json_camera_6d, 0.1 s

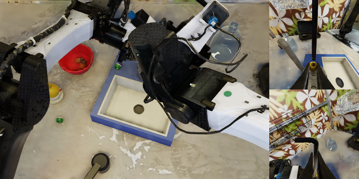R 121 -136 539, 43 -71 55, 80 59 13, 11. L 57 -94 691, 92 39 6, -33 83 -45, 18. Camera 696, 0 -48 -88
{"right": {"position": [0.121, -0.136, 0.539], "rotation": [0.420, -0.385, -0.822, 0.798, 0.588, 0.132], "gripper": 0.011}, "left": {"position": [0.057, -0.094, 0.691], "rotation": [0.230, -0.396, -0.889, -0.325, 0.830, -0.454], "gripper": 0.018}}

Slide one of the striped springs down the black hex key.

{"right": {"position": [0.119, -0.136, 0.542], "rotation": [0.418, -0.390, -0.820, 0.802, 0.583, 0.132], "gripper": 0.000}, "left": {"position": [0.058, -0.094, 0.689], "rotation": [0.225, -0.396, -0.890, -0.323, 0.832, -0.452], "gripper": 0.016}}
